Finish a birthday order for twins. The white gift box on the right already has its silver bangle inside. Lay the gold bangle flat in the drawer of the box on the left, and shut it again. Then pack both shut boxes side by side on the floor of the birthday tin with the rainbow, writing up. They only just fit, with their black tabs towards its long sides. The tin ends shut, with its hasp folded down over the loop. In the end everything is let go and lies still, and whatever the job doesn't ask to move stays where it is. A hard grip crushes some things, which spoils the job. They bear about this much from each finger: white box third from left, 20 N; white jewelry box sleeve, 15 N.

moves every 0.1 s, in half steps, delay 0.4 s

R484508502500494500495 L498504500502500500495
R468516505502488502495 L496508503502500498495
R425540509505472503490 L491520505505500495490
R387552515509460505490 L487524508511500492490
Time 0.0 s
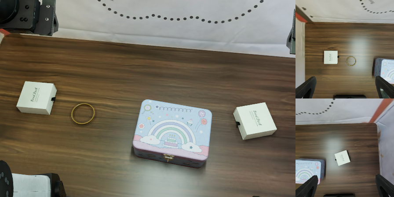C561 R571599332508587548599499486094 L446603345505591542599499490094

R357556520515450508490 L482536513519502489490
R351554529520448509490 L483538519526506484490
R350556535520448511490 L480542525532508483490
R348556537520448513490 L479544534535510480490
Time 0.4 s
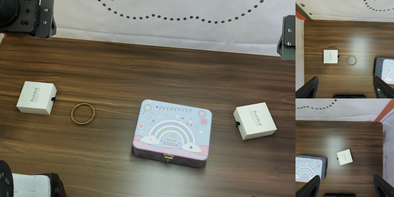C561 R565605332503589546600499494085 L445607345505591540600498492084

R346556540520448515490 L480546539537512480490
R344554540523448517490 L480544543542512482490
R340556540521446517490 L481540545544514481490
R337562543519446517490 L481538545544514483490
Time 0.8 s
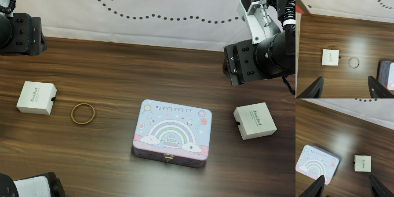C561 R541618333487588546597501526070 L439619345509590543600492496069

R334564541519444517490 L477534546546514483490
R332562538519440517490 L477538546544514483490
R331560536519438517490 L475544546542512484490
R329560534519438519490 L474548544540512484490
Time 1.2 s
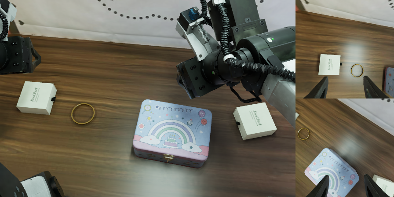C561 R517629336469584544585504552055 L434633347518584552598482496054

R329558530519436519490 L476544544540512484490
R325552531521436521490 L474540542542512485490
R319540535524434523490 L481530537539512488490
R315534536524434525493 L487524532535512491490
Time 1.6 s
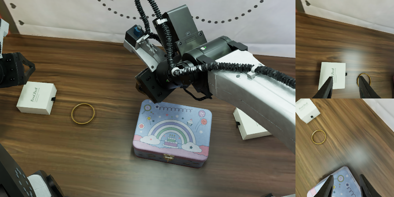C561 R493644339454582534566506575041 L428644350525575562596473494039

R334530527520440523500 L494516527530512496490
R355532518517448520500 L499518522524510498490
R384532508512464514500 L502520516518510499491
R399534503508476513500 L504522512516508500492
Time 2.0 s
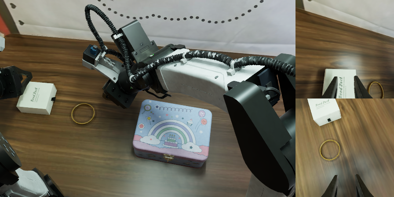C561 R466660343440578519537505593026 L423657353531564570593465491022

R417532500505486509500 L505516509514508500494
R429528501503490508500 L505510507514508500500
R450514502501494508500 L505498509512508500500
R464502501501496508500 L505492507512508498500
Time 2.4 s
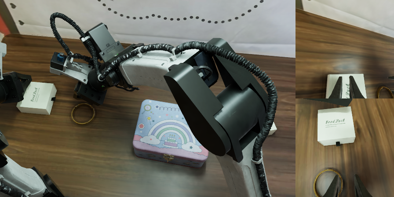C561 R450666346434574512520502598025 L423662355532561572593465488010

R476496502501498506500 L509490505510508497500
R478496499501498506500 L510490502508508497500
R480496499 L510492502507506495500
R480498499 L510492502507506495500
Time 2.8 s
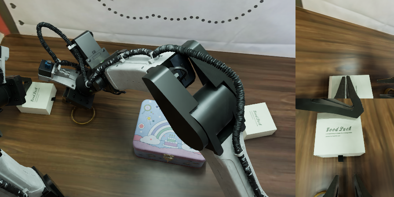C561 R442672346432573510516501599025 L422665356532560573593466487002

R481500497 L509494503508506497500
R487502496 L506496501504504497500
R493502495
hold
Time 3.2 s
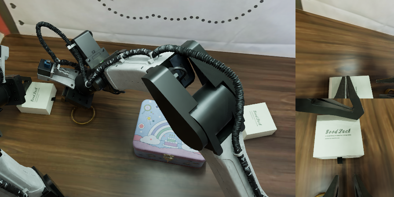C561 R441671346432572511515500599025 L422664356532559574593467486002

hold
hold
hold
hold
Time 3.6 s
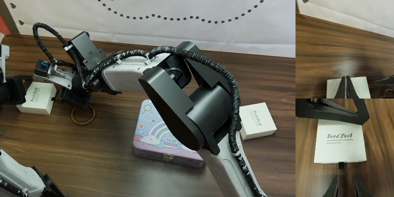C561 R439671346431571510515500599025 L423663356535557575592466483002

R491502497
R483504494
R474508492500498500500
R472510488
R483508493
R493506497
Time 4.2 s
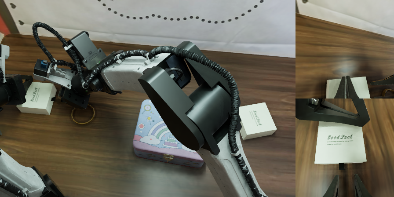C561 R439671346430571510515501599025 L423663356535556575592466482002

R501502504
R503502506
R503502506
R503502506
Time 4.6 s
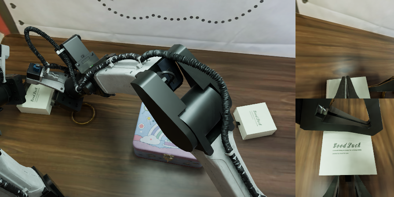C561 R435672343430571508513501599025 L423663356535556575592466482002

R503502506
R503502506
R503502506
R503502506
R503502504
hold
R500500502500500498495
R500502502500500498495
R500502500500500500495
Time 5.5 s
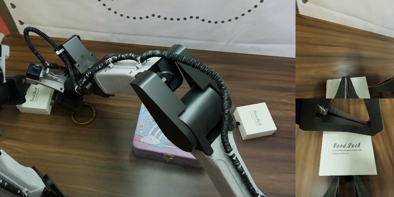C561 R435672344430571509513501599025 L423663356535556575592466482002

R504504497498498498495
R505504495498498498495
R503504495498498498495
R503504495498498498495
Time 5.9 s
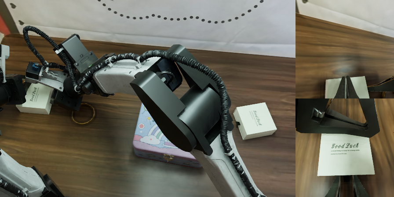C561 R434672345430571510514500599021 L423663356535556575592466482002

R503504495498498498495
R503504495
R503504495
R504502497
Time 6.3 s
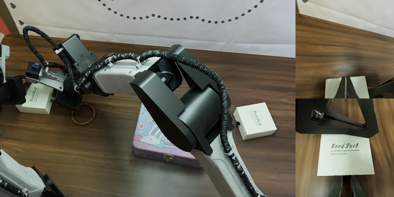C561 R434672345430570510514500599014 L423664356535557575592466483002

hold
hold
hold
hold
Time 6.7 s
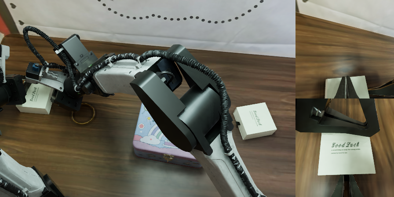C561 R435672344430571509514501599010 L423664356535557575592466483002

hold
hold
L493490495
L486482490
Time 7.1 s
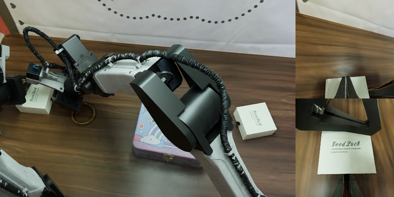C561 R435672344431571509513501599010 L423664356535557575592466483002

R500500510500496500500 L487482492
R501500520500490500500 L492478499
R501500536500482500500 L500480502507504503500
R507500549500476500500 L503480504507504503500
R513500547500476500500 L501480506509504503500
